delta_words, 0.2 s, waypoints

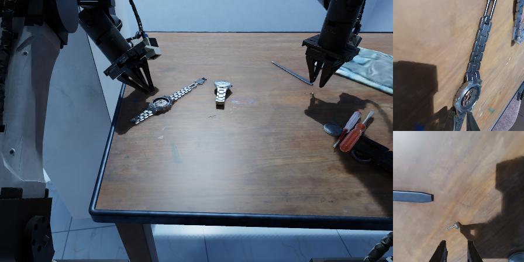R 291 334 546, -1 100 -2, 61 -1 -79, 23. L -110 343 520, 59 76 -27, 70 -65 -31, 13. Camera 377, 1 67 74, 100 -1 0

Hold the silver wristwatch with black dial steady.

R away 1 ccw 33 open 1 L right 0
